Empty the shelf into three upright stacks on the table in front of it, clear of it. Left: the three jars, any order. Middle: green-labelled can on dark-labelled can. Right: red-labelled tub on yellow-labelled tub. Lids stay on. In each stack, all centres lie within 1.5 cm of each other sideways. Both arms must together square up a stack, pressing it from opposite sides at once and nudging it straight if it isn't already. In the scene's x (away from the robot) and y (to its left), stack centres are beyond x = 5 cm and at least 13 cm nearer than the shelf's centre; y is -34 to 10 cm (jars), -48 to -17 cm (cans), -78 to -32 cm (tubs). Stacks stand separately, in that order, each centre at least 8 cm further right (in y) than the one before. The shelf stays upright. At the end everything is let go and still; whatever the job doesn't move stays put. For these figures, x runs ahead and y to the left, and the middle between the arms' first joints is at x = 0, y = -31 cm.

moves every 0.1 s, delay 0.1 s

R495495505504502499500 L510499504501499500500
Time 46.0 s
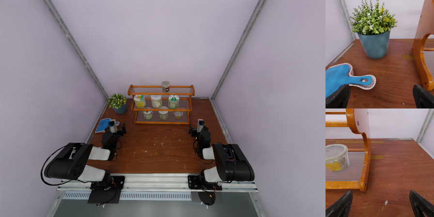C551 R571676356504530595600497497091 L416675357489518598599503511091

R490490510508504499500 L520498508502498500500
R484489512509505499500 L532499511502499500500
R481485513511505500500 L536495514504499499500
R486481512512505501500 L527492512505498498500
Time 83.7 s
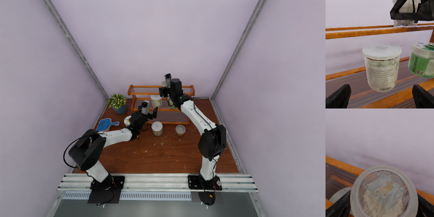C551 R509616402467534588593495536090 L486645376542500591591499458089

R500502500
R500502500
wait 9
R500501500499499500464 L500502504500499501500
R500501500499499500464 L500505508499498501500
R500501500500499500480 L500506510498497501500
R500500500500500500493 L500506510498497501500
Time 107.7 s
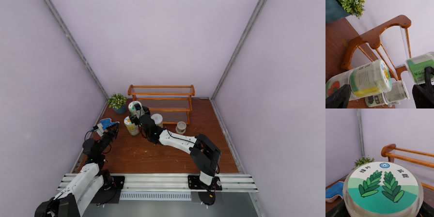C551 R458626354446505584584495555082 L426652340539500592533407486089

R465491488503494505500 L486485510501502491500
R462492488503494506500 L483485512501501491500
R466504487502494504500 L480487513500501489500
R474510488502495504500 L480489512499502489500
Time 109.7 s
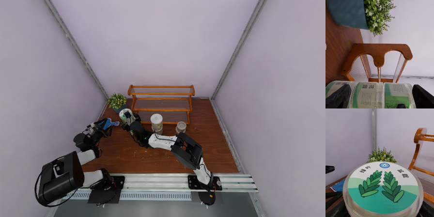C551 R443639352439506579579495561082 L406654349536499593497400500089

L497493503
L497493503
L497493504
L497493504
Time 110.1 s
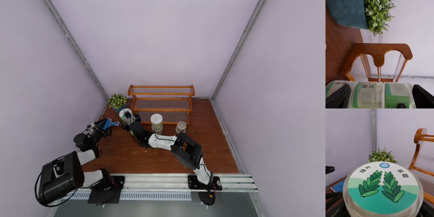C551 R443639352439506579579495561082 L406654349537499593497400500089

L497493504
L497493504
L497493504
L497494503
L498495501
L499498500
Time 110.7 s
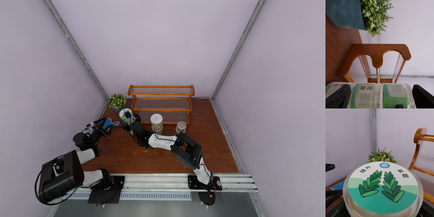C551 R443639352439506579579495561082 L405653350537498593497400499089

hold
hold
R500501500500500499514 L503501498500499499500
R500501499500500499510 L505503497499497499500
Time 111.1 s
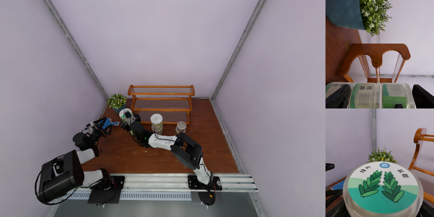C551 R443639352439506579579495561083 L406652350538497593497400499089

R507496490501501498507 L508505496498496499500
R514492480503501496500 L509507494498495499500
R522491472506501491500 L511510494497495498500
R525478467510500488500 L509513494496494498500
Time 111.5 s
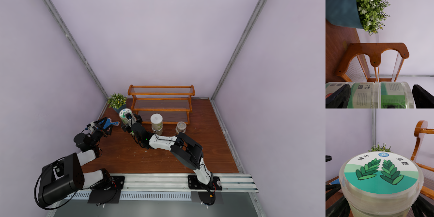C551 R446645349440511579579491561090 L408652349536496593497400497089

R524466470515500486500 L510512494496495498500
R523467477519500485500 L509510494496495498500
R524480487520501481500 L511510494496495499500
R523492493520502478500 L512512494496496499500
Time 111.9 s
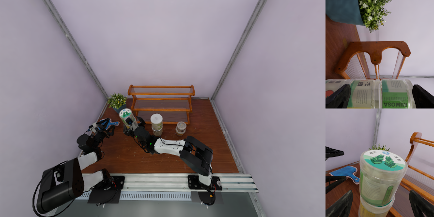C551 R451639341439508579575473560090 L412652348534496594497400497089

R521495496520501476500 L513513494496496499500
R520492498521501477500 L513514495496496499500
R518491499521500478500 L514512495496496499500
R516492501521500478500 L513511495497497500500
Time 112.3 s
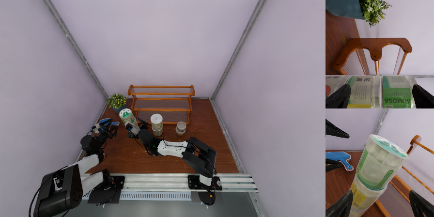C551 R454644339441510580564446555090 L418652347534497594497400498089

R514497502521500478500 L512511496497496500500
R512500502520500477500 L511513497496496500500
R510502503520499477500 L509511499497496500500
R509503505520499477500 L506509502497496500500
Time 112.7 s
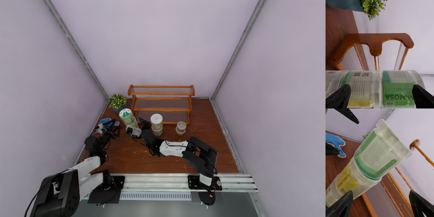C551 R456648340442509581549425544090 L423652347535496594497400497089

R508505508520499476500 L504508504498496500500
R506508509520500476500 L504507506498496501500
R502506512521500476500 L504504507499496501500
R499503514522500477500 L503499508501496501500
